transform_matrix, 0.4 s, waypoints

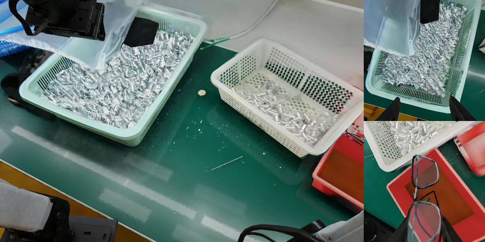R 173 -395 133, 36 33 -87, 34 -92 -21, 40. L 307 196 278, 46 -5 -89, -9 -100 1, 62. Camera -105 -29 611, 57 6 -82, 10 -99 0
right matrix: 0.871 0.340 0.356 0.173 0.222 -0.917 0.331 -0.395 0.439 -0.210 -0.874 0.133; gripper: 0.040
left matrix: 0.883 -0.088 0.462 0.307 -0.076 -0.996 -0.046 0.196 0.464 0.006 -0.886 0.278; gripper: 0.062

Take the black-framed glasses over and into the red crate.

right matrix: 0.866 0.373 0.334 0.162 0.246 -0.898 0.365 -0.401 0.436 -0.235 -0.869 0.129; gripper: 0.036
left matrix: 0.888 -0.088 0.452 0.310 -0.075 -0.996 -0.045 0.196 0.455 0.006 -0.891 0.275
